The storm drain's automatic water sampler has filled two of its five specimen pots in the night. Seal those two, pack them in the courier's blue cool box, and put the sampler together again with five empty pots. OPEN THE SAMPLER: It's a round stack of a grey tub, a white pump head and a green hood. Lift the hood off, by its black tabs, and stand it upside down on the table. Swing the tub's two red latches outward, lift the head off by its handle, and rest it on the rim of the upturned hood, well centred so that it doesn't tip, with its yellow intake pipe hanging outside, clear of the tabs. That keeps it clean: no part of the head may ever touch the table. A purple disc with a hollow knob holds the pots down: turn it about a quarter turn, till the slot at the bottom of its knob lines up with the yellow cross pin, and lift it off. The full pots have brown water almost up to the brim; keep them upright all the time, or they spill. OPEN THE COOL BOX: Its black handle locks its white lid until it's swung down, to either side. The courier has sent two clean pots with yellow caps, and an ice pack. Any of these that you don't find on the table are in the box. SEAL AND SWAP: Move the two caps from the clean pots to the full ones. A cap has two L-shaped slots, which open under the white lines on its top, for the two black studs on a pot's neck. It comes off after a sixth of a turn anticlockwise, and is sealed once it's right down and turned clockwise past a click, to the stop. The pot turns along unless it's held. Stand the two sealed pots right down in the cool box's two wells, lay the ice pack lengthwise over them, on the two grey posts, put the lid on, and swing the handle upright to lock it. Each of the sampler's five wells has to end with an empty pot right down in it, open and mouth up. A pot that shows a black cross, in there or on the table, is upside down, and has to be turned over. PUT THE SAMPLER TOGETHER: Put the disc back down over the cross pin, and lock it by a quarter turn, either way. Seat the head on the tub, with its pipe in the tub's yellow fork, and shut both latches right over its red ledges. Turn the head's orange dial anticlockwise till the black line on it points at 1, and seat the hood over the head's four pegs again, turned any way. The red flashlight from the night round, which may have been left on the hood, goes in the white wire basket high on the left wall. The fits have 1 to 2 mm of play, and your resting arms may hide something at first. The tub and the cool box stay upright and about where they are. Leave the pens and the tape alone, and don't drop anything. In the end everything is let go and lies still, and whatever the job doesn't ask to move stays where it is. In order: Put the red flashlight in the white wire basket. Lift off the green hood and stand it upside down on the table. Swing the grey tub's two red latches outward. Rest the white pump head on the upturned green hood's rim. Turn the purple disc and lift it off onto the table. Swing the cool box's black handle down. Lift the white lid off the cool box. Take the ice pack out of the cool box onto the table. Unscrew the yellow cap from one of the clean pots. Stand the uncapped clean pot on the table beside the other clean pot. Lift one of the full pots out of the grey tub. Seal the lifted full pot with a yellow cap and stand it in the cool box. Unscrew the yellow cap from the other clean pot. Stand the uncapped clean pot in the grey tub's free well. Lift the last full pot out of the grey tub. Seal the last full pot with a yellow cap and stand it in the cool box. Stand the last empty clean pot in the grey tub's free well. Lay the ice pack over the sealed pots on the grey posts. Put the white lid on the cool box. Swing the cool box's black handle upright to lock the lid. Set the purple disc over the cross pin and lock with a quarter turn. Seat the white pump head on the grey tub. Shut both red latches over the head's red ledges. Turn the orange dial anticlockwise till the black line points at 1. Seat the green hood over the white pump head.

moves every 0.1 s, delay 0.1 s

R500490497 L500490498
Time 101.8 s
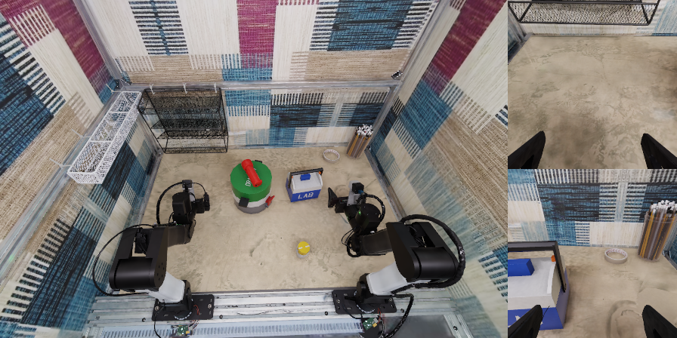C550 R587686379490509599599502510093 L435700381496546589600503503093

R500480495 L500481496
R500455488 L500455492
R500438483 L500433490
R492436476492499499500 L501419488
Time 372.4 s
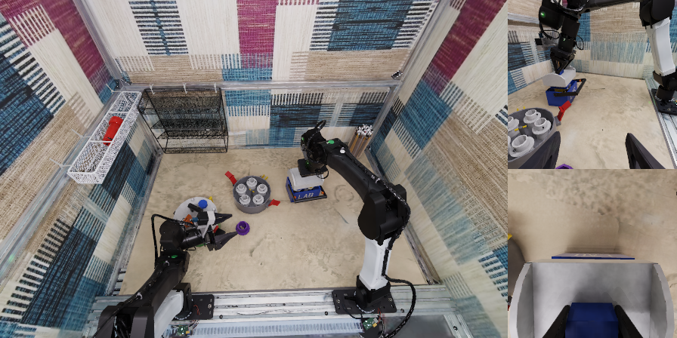C550 R554684396494592539598499517040 L482671332595501532532501405064

R501529498494501497490
R501528498494500498490
R501528498494500498490
R502522497496501498490
R502515497497501499490
R502507497499501500490
R502499497501501500490
R502491496503501501490
R503484496505501502490
R503486496507501502490
R504487495509501503490
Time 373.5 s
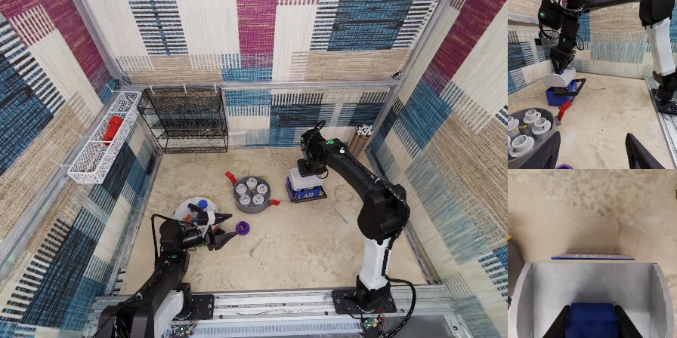C550 R554684396495592539598498517040 L482671332595501532532501405064

R503489496510501503490
R501487499510501504490
R500485503509501503490
R499484504508501503490
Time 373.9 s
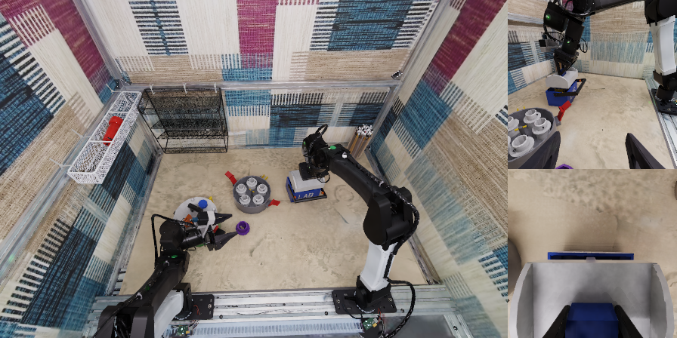C550 R555685394494590542599498517040 L482671332595501532532501405064

R499484503507501503490
R500484502506501503490
R500485500506501503490
R500485501505501502490
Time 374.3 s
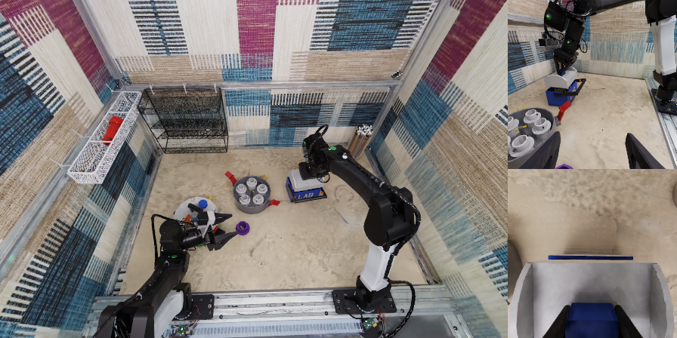C550 R555684395494589545599498517040 L482671332595501532532501405064

R499490501504501502490
R499496502
hold
R500503500
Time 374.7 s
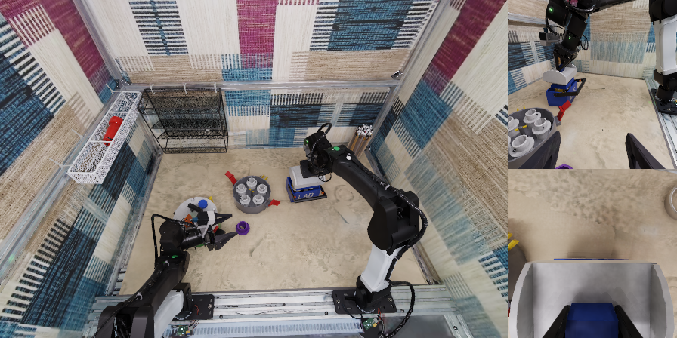C550 R555681395492587549599500516040 L482671332595501532532501405064

R500503499
R500503499
R500502500
hold
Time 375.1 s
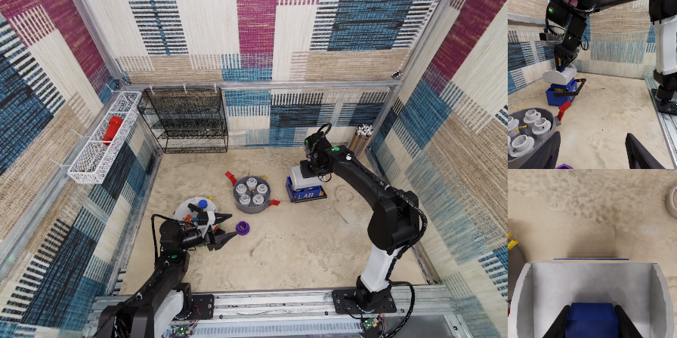C550 R555681395492587549599500516040 L482671332595501532532501405064

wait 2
R500505500498500499490
R500509501
R499514501496500499490
R499519501495500498490
R499524501494500498490
R499527501493500497490
R499527501493500497490
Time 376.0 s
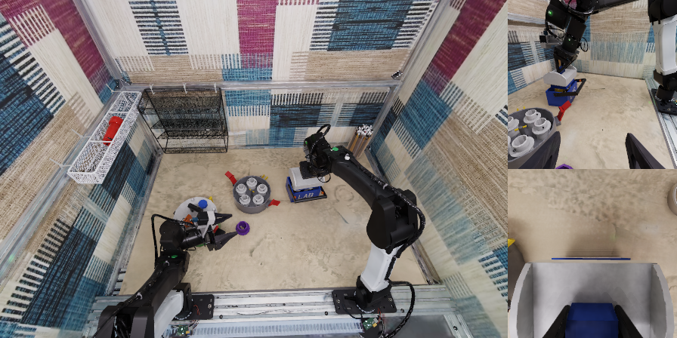C550 R555683395493588547599499516040 L482671332595501532532501405064

R499525501494500498490
R499520502495499498490
R498517503496499499490
R498515503496499499490
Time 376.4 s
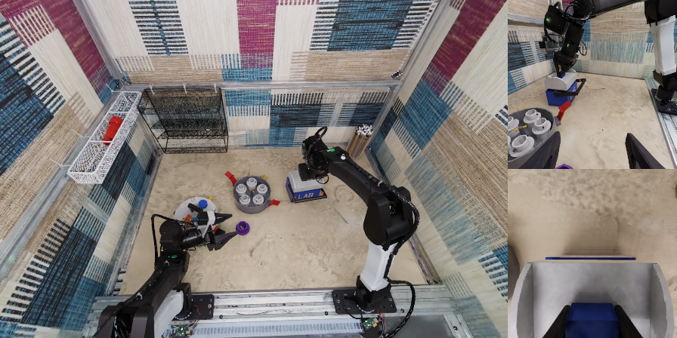C550 R555688395494590544599499516040 L482671332595501532532501405064

R498513503497499499490
R498512502497499499490
R498509502
R498508502
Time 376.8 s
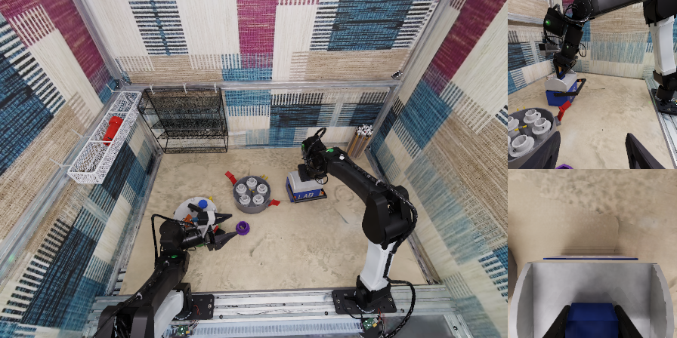C550 R555689396495590543599499516040 L482671332595501532532501405064

R498508502
R499507501
R499504500
hold
